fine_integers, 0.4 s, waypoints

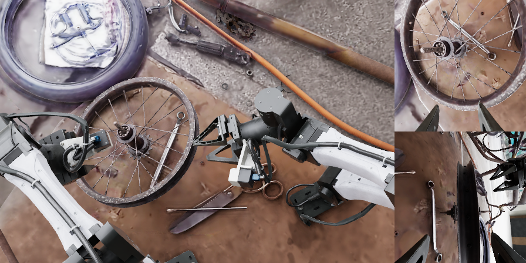R 205 3 142, 20 93 -30, 42 20 89, 73. L 301 236 185, -1 -46 -89, -99 12 -5, 45. Camera 28 116 1231, 20 -10 -97, -46 -89 0
20533,280,14228,-7097,-23578,-17939,7286,30066,23632,18498,18271,-20897,4991,4491

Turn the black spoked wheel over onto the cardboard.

21570,-363,15653,-5962,-23620,-18011,7210,30646,22856,19213,18025,-21365,5080,4422
